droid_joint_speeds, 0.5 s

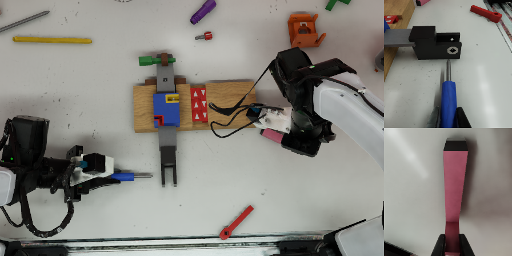R joints 18 94 56 -62 10 -46, 224 -266 45, -11 -23 -97, 90 -44 0, 15. L joints -13 85 16 1 58 65, 165 119 26, 2 -87 -49, -100 -1 -1, 16. Camera 0 0 854, 31 -5 -95, -3 -100 4

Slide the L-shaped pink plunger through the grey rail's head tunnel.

[0.00, -0.06, 0.10, -0.15, 0.00, -0.01, 1.00, 0.00, 0.00, 0.00, 0.00, 0.00, 0.00, 1.00]
